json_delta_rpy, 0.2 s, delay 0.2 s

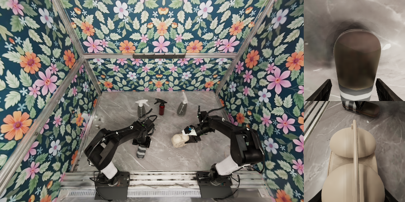R 227 -155 89, -12 73 -67, 98 20 3, 59. L 203 138 36, -1 0 -100, -22 -98 0, 70. Camera -113 69 903, 64 0 -77, -1 -100 0

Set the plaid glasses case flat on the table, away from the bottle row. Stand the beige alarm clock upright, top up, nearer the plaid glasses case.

{"right": {"position": {"x": 0.1, "y": -0.1, "z": 2.3}, "rotation": {"roll": -0.2, "pitch": 0.1, "yaw": -0.1}, "grip": 0.95}, "left": {"grip": 0.76}}
